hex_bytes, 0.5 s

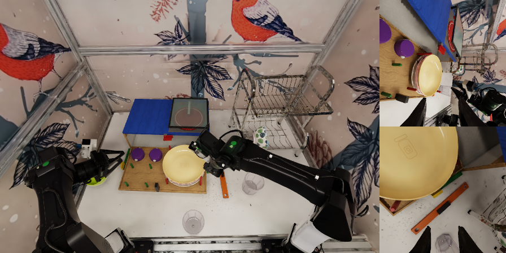R 93 627 333, -3 91 42, 53 -34 78, 31. L -261 546 310, 65 40 64, 41 -90 15, 40. Camera 797, -1 77 64, 100 1 0

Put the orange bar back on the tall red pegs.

76597B9428037D3C9AA4A8008008008008008008E1
